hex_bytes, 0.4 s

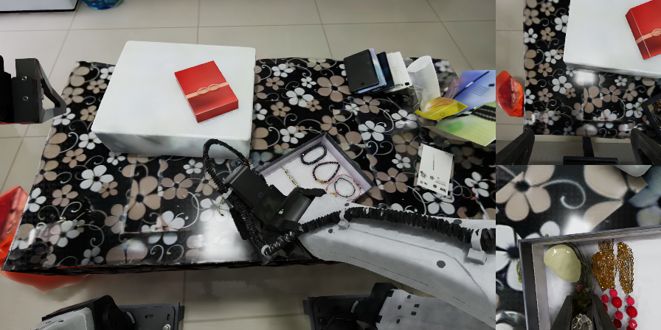R 14 542 169, -20 90 39, 89 -1 46, 18. L -288 252 209, -3 89 45, 100 -1 8, 94. Camera 566, 1 89 46, 100 -2 0

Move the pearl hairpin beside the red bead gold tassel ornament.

91B9D56FE82F7177AABA8800800800800800800000
